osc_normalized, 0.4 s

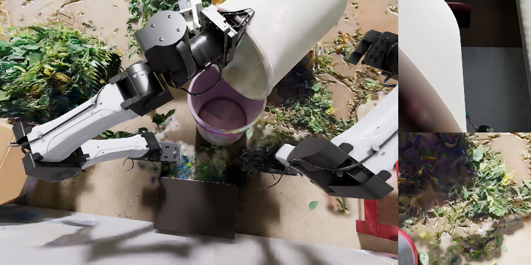R 232 -379 510, 44 -20 -88, -39 -92 1, 95. L 235 -52 629, 71 -71 3, -1 3 100, 5. Camera -73 -7 916, 23 8 -97, 10 -99 -6

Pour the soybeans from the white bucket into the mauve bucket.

[0.000, 0.000, 0.000, 0.000, 0.000, 0.000, -1.00, -0.126, 0.122, -0.117, -0.142, -0.145, 0.003, 1.00]
